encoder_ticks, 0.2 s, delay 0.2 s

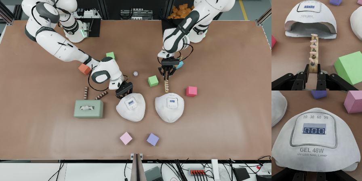R joints -5 56 45 -100 -104 157 75, 587 -54 35, 49 34 -81, 57 -82 0, 22. L joints -5 17 -36 -144 112 143 -143, 428 235 58, 68 1 -74, 1 -100 -1, 22. Camera 872 2 1065, -32 0 -95, 0 100 0
1992,2684,2557,916,870,3837,2902,22,1992,2242,1643,413,3325,3675,424,22

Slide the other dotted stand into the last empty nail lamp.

1995,2694,2557,923,881,3831,2882,0,1998,2272,1647,431,3342,3666,424,0
